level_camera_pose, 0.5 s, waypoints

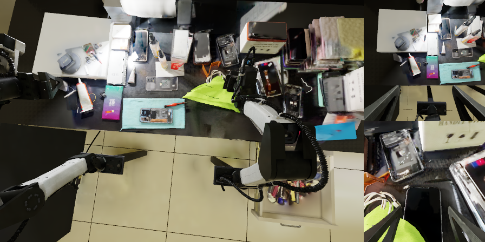R 229 733 291, 13 75 65, 98 0 -19, 85. L -426 435 178, 4 87 48, 100 0 -8, 94. Camera 759, -4 99 13, 100 4 0
R557683323513575565598500481085 L393609294504587548600500492094

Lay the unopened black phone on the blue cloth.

R558678327516569571598500478085
